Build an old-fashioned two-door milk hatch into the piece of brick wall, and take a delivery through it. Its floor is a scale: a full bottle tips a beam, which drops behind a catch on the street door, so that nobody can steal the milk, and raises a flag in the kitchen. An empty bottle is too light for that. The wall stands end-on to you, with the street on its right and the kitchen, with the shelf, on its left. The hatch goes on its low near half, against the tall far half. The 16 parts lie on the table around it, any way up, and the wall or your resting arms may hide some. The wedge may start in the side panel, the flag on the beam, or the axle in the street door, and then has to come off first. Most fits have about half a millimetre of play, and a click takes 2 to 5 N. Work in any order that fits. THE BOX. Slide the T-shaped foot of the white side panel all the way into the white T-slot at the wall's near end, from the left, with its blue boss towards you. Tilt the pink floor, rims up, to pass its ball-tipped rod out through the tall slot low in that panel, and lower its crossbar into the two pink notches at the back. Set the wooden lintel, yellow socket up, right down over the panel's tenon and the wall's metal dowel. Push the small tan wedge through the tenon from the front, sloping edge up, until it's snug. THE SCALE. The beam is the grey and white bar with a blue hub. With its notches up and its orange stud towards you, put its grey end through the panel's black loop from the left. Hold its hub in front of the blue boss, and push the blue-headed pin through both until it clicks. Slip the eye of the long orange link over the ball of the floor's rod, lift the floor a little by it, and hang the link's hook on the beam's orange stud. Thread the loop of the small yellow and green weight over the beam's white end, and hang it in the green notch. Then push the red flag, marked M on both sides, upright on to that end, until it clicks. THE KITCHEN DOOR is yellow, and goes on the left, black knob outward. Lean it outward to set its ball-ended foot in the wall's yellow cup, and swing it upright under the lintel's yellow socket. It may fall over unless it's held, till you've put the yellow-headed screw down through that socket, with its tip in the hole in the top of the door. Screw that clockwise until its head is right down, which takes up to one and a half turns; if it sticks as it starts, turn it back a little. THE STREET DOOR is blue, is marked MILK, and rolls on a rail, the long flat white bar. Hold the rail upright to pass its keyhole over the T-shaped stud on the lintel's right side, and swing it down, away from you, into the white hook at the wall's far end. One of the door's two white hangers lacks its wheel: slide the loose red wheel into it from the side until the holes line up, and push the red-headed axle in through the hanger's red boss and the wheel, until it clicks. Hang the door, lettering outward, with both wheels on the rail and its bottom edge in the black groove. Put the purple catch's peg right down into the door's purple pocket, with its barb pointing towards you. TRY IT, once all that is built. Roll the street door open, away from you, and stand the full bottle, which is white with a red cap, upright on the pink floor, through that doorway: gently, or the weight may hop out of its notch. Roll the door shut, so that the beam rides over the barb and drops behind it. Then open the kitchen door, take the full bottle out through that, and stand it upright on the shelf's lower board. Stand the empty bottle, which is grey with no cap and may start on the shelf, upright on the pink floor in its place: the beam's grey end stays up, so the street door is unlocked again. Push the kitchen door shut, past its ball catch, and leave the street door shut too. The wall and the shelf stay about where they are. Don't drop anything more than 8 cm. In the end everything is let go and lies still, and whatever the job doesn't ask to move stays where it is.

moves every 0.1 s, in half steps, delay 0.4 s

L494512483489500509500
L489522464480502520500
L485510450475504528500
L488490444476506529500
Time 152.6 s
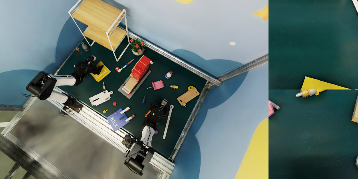C578 R555741272552557564580494440091 L425740358550548572583496445092

L489474438477506531500
L486472433475506535500
L484476423474508540500
L480478416471508544500
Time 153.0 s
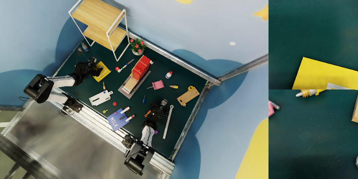C578 R555741272552557564580494440091 L424743352546559566583497445092

L478482410470508545500
L476484406468506546500
L477490403468506546500
L476492402468506546500
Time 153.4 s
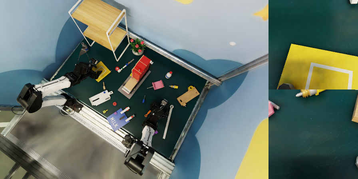C578 R554741272552557564580494440091 L425736345542569560581502441092

L476494402468506546500
L474498403467504549500
L474500403467504549500
L472498404468506551500
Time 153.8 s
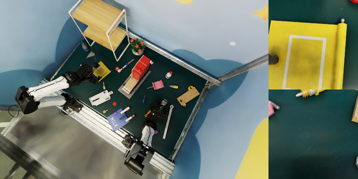C578 R554741272552557564580494440091 L426732330530584545573510433092

L472494404469506548500
L474492403469506548500
L475490400467506549500
L474490403467506549500
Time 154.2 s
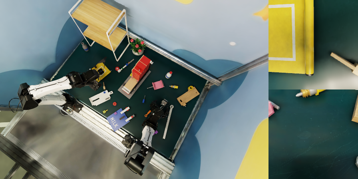C578 R554741272552557564580494440091 L428730315515595529565513425092

L471490428474502538500
L472490437478502533500
L476488444482502531500
L486488445482506528500
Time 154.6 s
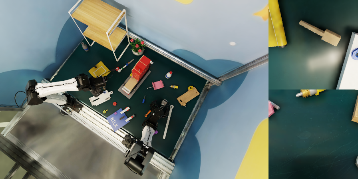C578 R554741272552557564580494440091 L429730303499598517557515420092

L487490454486504526500
L483490461488502522500
L482488469491502520500
L485490472493502519500
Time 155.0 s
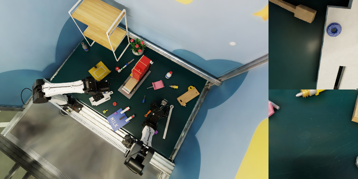C578 R554741272552557564580494440091 L429730292484598506551514415092

L486490474493502519500
L487490475493502519500
L487490475492502517500
L484490479494502516500
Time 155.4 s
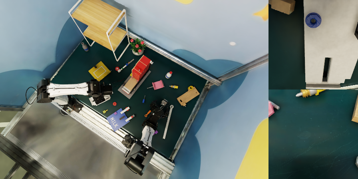C578 R554741272552557564580494440091 L430730288478598502548513413092

L481490486495500515500
L481490488497500514500
L480490491498500511500
L481490493498500511500
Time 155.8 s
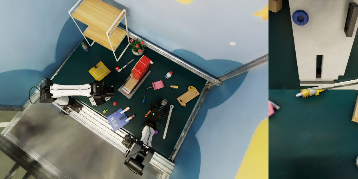C578 R554741272552557564580494440091 L432730284474597500546512412092

L481490493498500511500
L482490495499500510500
L488494496500500507500
L492496498
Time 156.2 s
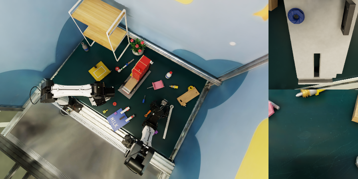C578 R554741272552557564580494440091 L431730284473596499545512412092

L496498500
hold
hold
hold
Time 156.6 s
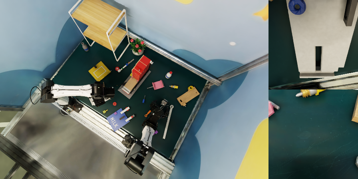C578 R554741272552557564580494440091 L430729283470595499544513411092

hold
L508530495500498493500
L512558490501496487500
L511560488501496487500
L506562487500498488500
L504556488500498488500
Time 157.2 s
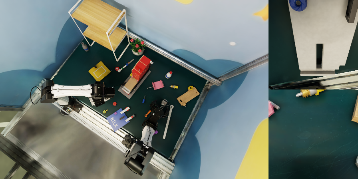C578 R554741272552557564580494440091 L429729283469595499545513411092

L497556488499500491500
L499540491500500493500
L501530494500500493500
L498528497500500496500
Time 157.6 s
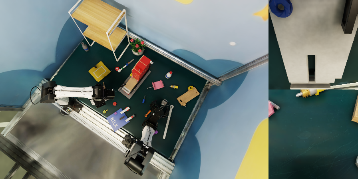C578 R554741272552557564580494440091 L429736281470595498546513412092

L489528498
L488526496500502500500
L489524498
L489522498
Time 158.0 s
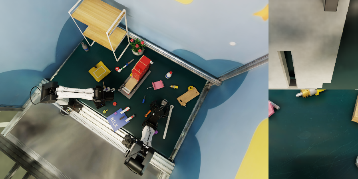C578 R554741272552557564580494440091 L427742280471596498546512412092

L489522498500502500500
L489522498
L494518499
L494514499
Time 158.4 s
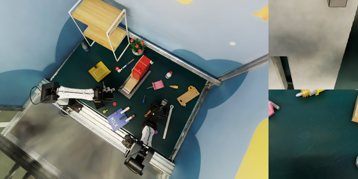C578 R554741272552557564580494440091 L425745280470595498546513412092

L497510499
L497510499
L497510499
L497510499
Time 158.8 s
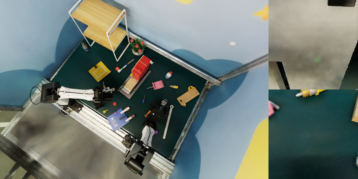C578 R554741272552557564580494440091 L424747279469595498546513412092

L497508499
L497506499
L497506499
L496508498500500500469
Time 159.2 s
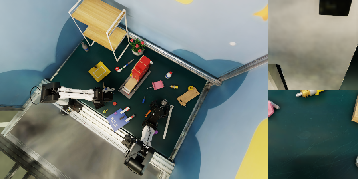C578 R554741272552557564580494440091 L424748279470595498546513412092

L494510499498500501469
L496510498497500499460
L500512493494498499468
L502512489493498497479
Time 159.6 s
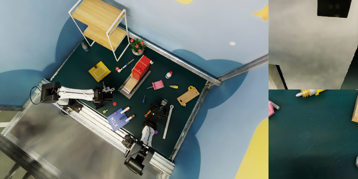C578 R554741272552557564580494440091 L424748280470595499545513412085

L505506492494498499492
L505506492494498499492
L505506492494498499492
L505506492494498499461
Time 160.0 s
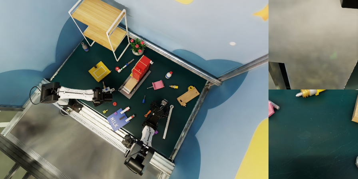C578 R554741272552557564580494440091 L423748280469595501544515412039

L505506492
L505506492
L505506492
L505506492
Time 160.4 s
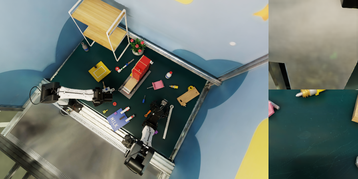C578 R554741272552557564580494440091 L423748280469595501544515412039

L505506492
L505506492
L505506492
L505506492
L505506492
L505506492
L505506492
L505506492
L503506493494498499490
L504506495494498499490
L504506495494496499523
L504506495494498499523
L504506495494498499521
L501504497
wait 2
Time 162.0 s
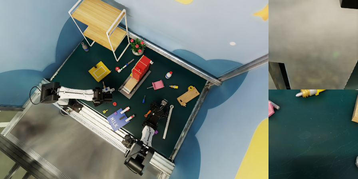C578 R554741272552557564580494440091 L423748280469595500545514412050

L496500500499500503531
L496500500499500503531
L496500500501500502517
L497498502
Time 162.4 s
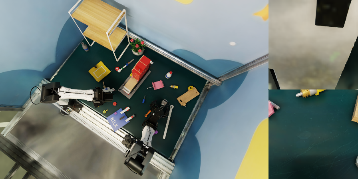C578 R554741272552557564580494440091 L424748279470595498545513412060

L495498503
L497498502
L497498502
L497498502
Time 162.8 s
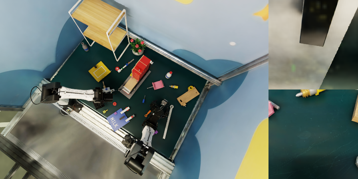C578 R554741272552557564580494440091 L424749279470595497546512412091

L497498502
L497498502
L497498502
L497498502
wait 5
L497476499499500503500
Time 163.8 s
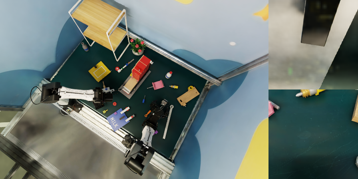C578 R554741272552557564580494440091 L424749279469595498545513412091

L494452499498500508500
L509436499499500506500
L529426498500500496500
L537432498499500491500
L537436498500500488500
L528454499499500491500
